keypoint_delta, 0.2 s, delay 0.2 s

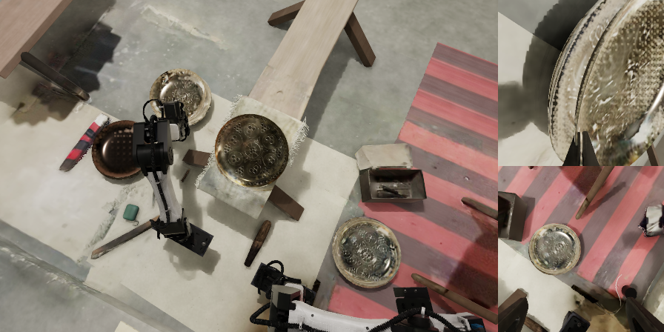R 397 747 -155, 49 87 6, 11 0 -99, 94. L -286 1136 522, -6 82 57, -9 -58 81, 3. Camera 1218, 0 96 27, 100 0 0

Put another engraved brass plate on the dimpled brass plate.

R500500500500500500500500500 L498430500498481517497480527
